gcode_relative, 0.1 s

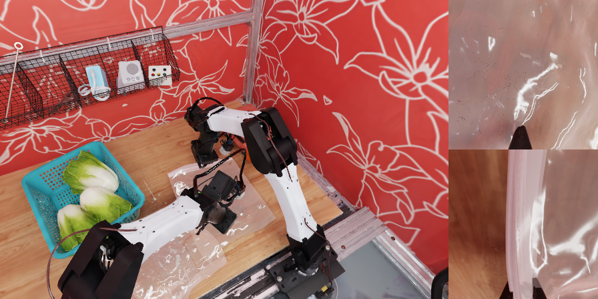R 443 -188 34, 9 18 -98, -100 2 -9, 15. L 221 -170 18, 14 -38 -91, -94 -34 0, 0. Camera -88 2 742, 59 -32 -75, -47 -88 1

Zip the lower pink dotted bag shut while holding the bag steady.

T1 G91 G1 X0.8 Y10.8 Z2.3 A0.0 B0.0 C0.0 S13.2
T2 G91 G1 X-0.5 Y-0.3 Z0.0
